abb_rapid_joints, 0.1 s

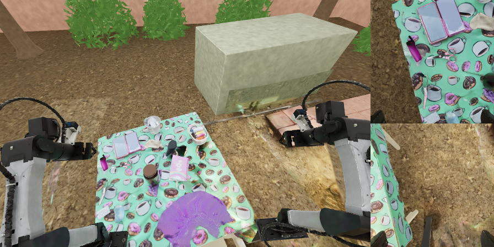R joints -13 77 99 -85 -6 -12, 272 -444 323, 47 0 -88, 0 -100 0, 93. L joints 13 78 99 -83 6 11, 280 446 323, 48 0 -88, 1 -100 0, 93. Camera -81 25 875, 66 -2 -75, -6 -100 -2
T_ROB_R: MoveAbsJ [-13.3,77.2,99.0,-84.9,-6.4,-11.9], vmax, fine, tool0;
T_ROB_R: g_MoveTo 93.2;
T_ROB_L: MoveAbsJ [13.0,77.7,98.9,-83.1,6.2,10.7], vmax, fine, tool0;
T_ROB_L: g_MoveTo 93.2;

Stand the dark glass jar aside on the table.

T_ROB_L: MoveAbsJ [8.6,76.1,95.5,-81.8,5.1,9.6], vmax, fine, tool0;
